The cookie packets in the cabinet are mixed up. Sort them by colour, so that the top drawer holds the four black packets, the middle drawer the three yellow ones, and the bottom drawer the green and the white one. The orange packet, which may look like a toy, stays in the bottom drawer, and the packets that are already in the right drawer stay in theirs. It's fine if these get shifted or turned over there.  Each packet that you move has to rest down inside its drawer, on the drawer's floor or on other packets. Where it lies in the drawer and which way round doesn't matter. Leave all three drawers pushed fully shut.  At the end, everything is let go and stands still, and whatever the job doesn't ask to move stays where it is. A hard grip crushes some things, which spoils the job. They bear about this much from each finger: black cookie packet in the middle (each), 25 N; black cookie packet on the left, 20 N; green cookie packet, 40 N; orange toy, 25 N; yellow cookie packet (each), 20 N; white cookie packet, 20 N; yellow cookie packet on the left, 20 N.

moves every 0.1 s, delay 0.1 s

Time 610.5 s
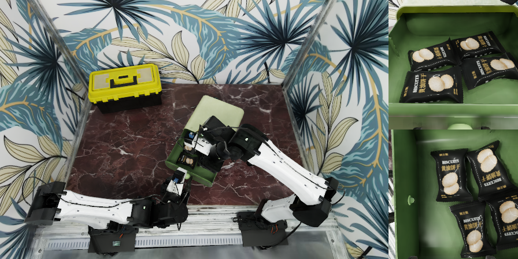C559 R513675323463591518543500590049 L494694315538534586591501459044

R519486487508498516500 L515502516
R521482486509498517500 L521501522498503499500
R521482485509497518500 L525500526498504499500
R519487487508498516500 L524500525498504499500
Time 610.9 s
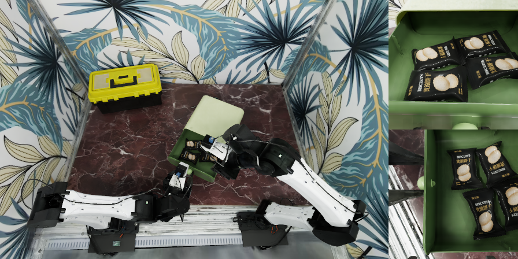C559 R522670318449582525544500590049 L496694323537534587592501461044

R509490492506497512500 L526500528499505500500
R497495497503496507500 L527500531499505500500
R493499502502497504500 L524500525499505500500
R492502504501497502500 L525501527499505500500
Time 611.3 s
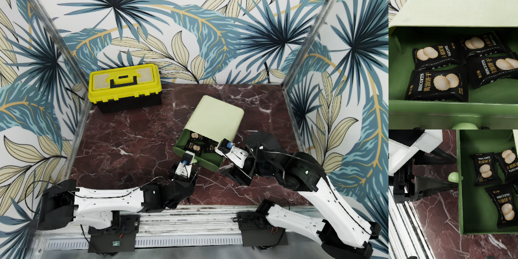C559 R527667315442576528544500590049 L501694333536535587592501461044

R494501503502498503500 L525501527499505500500
R495500502502498503500 L524501525499505499500
R495500502502498503500 L523501522499505499500
R495500503501498502500 L521502519499506499500
